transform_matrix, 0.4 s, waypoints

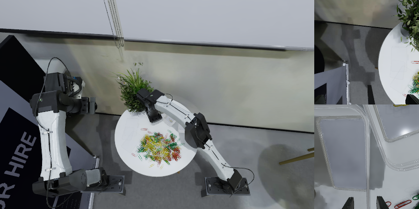R 351 66 48, 10 4 -99, -90 -43 -11, 28. L 271 352 306, 47 -1 -88, 1 -100 2, 92. Camera -106 18 924, 53 3 -84, 2 -100 -2
right matrix: 0.430 -0.897 0.102 0.351 -0.903 -0.428 0.044 0.066 0.004 -0.111 -0.994 0.048; gripper: 0.028
left matrix: 0.880 0.014 0.474 0.271 0.021 -1.000 -0.009 0.352 0.474 0.018 -0.881 0.306; gripper: 0.092

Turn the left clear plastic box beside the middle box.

right matrix: 0.446 -0.888 0.111 0.351 -0.895 -0.443 0.051 0.066 0.004 -0.122 -0.992 0.049; gripper: 0.022
left matrix: 0.880 0.014 0.475 0.271 0.021 -1.000 -0.009 0.352 0.475 0.017 -0.880 0.307
